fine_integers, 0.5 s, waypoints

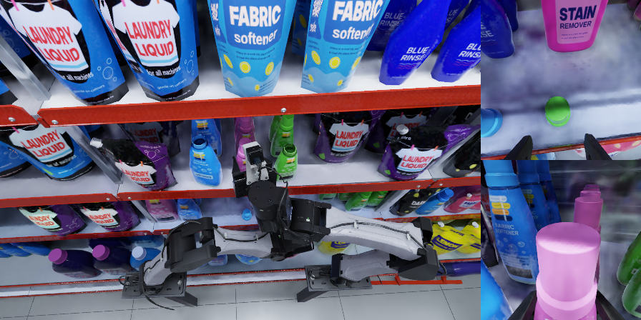R 227 -11 418, 96 27 -10, 27 -96 -1, 50. L 195 -112 58, 78 -7 -62, -9 -100 -1, 49. Camera -136 -3 969, 54 1 -84, -3 -100 -3
22700,-1100,41807,-21847,-2918,-19667,4988,19544,-11160,5759,27993,-1388,13514,4910

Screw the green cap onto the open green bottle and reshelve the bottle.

22757,-998,41355,-22006,-3053,-19745,8654,19544,-11160,5760,27992,-1388,13514,4940
